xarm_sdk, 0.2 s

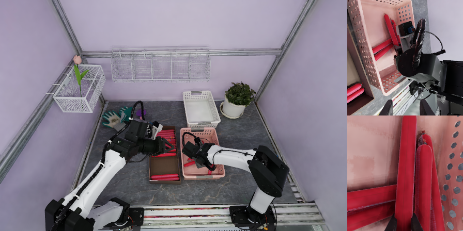R 265 -122 34, 42 -31 -85, 16 -90 40, 16. L 231 79 224, 20 -79 -57, -17 -61 78, 32. Camera -113 67 870, 64 -1 -77, -2 -100 0
right.set_servo_cartesian([265.1, -122.5, 33.7, 154.6, -19.3, 19.2])
right.set_gripper_position(147)
left.set_servo_cartesian([231.1, 79.0, 224.5, 126.4, -14.7, 3.7])
left.set_gripper_position(288)

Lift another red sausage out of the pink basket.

right.set_servo_cartesian([263.5, -119.4, 46.5, 156.0, -19.5, 18.2])
right.set_gripper_position(95)
left.set_servo_cartesian([230.9, 78.9, 224.2, 126.4, -14.7, 3.7])
